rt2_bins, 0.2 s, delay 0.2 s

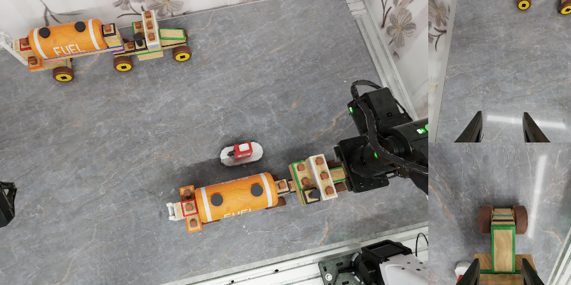R 214 -292 112, 1 0 -100, -100 -1 -1, 46. L 297 359 235, 50 5 -87, 10 -100 0, 46. Camera 162 7 759, 26 -6 -96, -22 -98 0

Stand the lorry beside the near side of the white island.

0 128 128 128 128 128 128 126 128 128 128 128 128 128 126
